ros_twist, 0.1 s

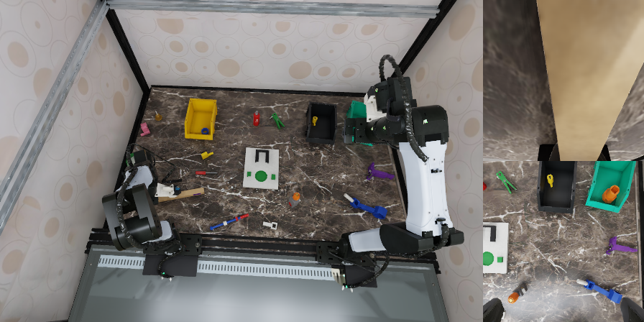R 275 -269 355, 48 -1 -88, -1 -100 1, 94. L 157 425 27, -8 30 -95, -97 -26 0, 20. Camera -156 48 978, 46 3 -89, 5 -100 0

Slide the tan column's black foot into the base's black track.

right_twist: {linear: {x: 0.000, y: 0.000, z: 0.000}, angular: {x: 0.00, y: 0.00, z: 0.00}}
right_gripper: {position: 0.094}
left_twist: {linear: {x: -0.005, y: -0.002, z: 0.029}, angular: {x: 0.00, y: 0.00, z: 0.00}}
left_gripper: {position: 0.000}
